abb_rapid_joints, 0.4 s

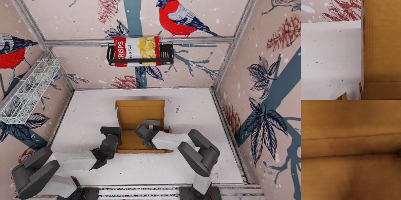R joints 50 102 56 -18 30 46, 282 -65 14, 63 -4 -78, -7 -100 -1, 41. L joints -46 83 23 34 -43 -15, 306 139 68, 95 -1 -32, -2 -100 -4, 27. Camera -127 -76 887, 65 1 -76, 0 -100 -2
T_ROB_R: MoveAbsJ [49.6,102.0,56.0,-18.0,30.1,46.4], vmax, fine, tool0;
T_ROB_R: g_MoveTo 41.3;
T_ROB_L: MoveAbsJ [-46.3,82.7,23.4,33.9,-42.8,-15.0], vmax, fine, tool0;
T_ROB_L: g_MoveTo 26.7;

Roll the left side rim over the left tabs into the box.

T_ROB_R: MoveAbsJ [49.4,102.0,55.1,-18.6,29.4,45.9], vmax, fine, tool0;
T_ROB_R: g_MoveTo 41.7;
T_ROB_L: MoveAbsJ [-37.5,68.9,23.1,14.6,-16.2,-26.8], vmax, fine, tool0;
T_ROB_L: g_MoveTo 69.6;
